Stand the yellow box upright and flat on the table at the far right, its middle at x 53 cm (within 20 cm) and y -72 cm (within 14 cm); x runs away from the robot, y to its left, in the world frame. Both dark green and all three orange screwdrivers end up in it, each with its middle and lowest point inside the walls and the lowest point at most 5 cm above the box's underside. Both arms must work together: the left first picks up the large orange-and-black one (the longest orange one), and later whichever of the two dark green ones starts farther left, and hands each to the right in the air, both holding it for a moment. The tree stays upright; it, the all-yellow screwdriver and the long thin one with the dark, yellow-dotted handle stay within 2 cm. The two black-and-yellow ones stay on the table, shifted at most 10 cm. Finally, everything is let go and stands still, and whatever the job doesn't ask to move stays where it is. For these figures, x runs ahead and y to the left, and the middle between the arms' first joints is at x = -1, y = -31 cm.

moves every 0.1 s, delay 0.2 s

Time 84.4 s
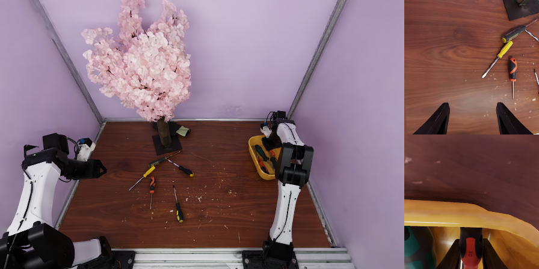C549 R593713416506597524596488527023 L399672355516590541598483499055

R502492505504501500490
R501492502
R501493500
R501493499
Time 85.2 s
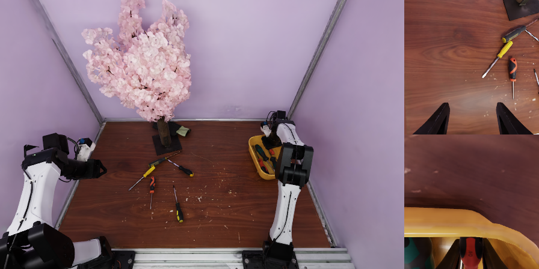C549 R593712418506596528596486525023 L399672355516590541598483499055

R500499498
R500500498
hold
hold
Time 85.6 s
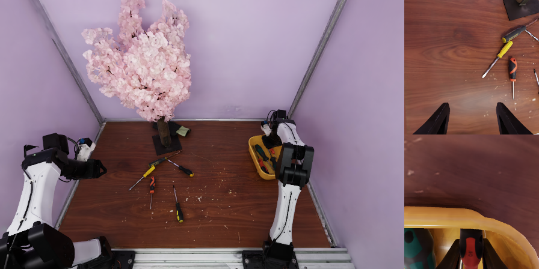C549 R593711418506596529596486525023 L399672355516590541598483499055

hold
hold
hold
R500500501500500500514
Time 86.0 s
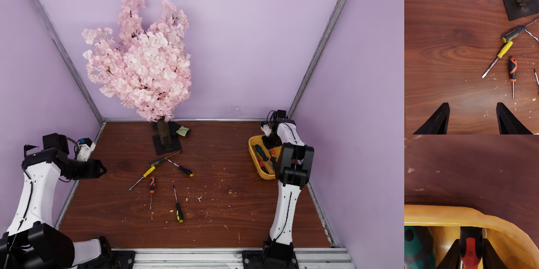C549 R593711417506596528596486525023 L399672355516590541598483499055

R500500501500500500512
R500500501500500500510
hold
R500494502501500500500
R500489502503500499500
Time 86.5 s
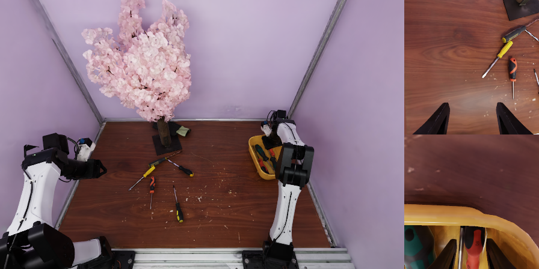C549 R593711417506596528596487525034 L399672355516590541598483499055

R500476503506500499500
R501465502508500498500
R495457499510501499500
R489456496510502499500
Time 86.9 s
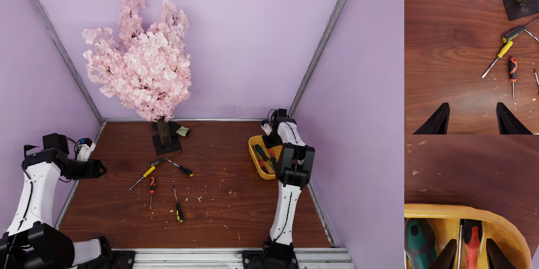C549 R593705418507595532596485525034 L399672355516590541598483499055

R472463488507504502500
R457470485505504503500
R437479478502504505512
R427485474500504506512
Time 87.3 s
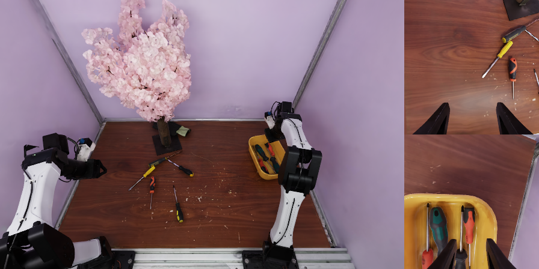C549 R590691415508591540596483521034 L399672355516590541598483499055

R424490470499505506508
R425492469499506506500
R427497469499508506500
R428500469499508506500
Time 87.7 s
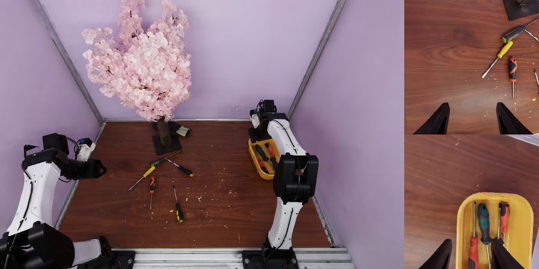C549 R565682407501590543597489521046 L399672355516590541598483499055

R428505469499508506500
R428508468498508506500
R428510468498509505500
R429509469499509505500
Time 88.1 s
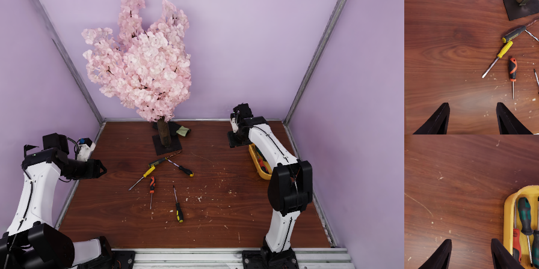C549 R538679397495590543598497520046 L399672355516590541598483499055

R430510469499509505500
R431509469499509504500
R430509471500509504500
R428509475500508505500
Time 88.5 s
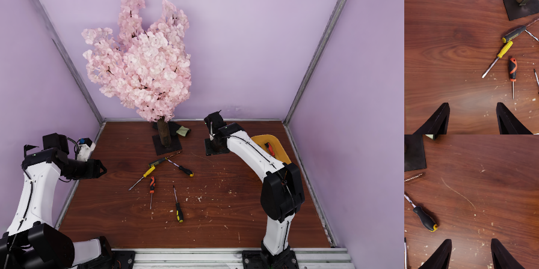C549 R512679385488590542598504518046 L399672355516590541598483499055

R425516479501508505500
R426524481500508505500
R427535481500508504500
R427540482501507504500
